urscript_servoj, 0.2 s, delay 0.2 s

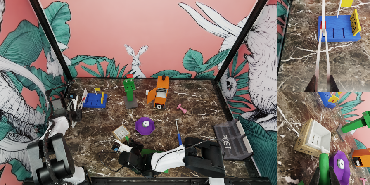R joints 79 114 57 12 51 -14, 207 100 69, 85 28 -45, 53 -47 71, 16. L joints 24 83 46 -13 15 20, 359 407 115, 67 0 -74, -3 -100 -3, 22. Camera -129 65 887, 64 -1 -77, 0 -100 2
servoj([1.3734, 1.9908, 0.9865, 0.2153, 0.8904, -0.2471]) # right
rq_move(212) # right
servoj([0.4128, 1.4453, 0.8068, -0.2328, 0.2584, 0.3412]) # left
rq_move(197) # left

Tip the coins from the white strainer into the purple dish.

servoj([1.3712, 1.9979, 0.9890, 0.2138, 0.8747, -0.2395]) # right
rq_move(255) # right
rq_move(231) # left
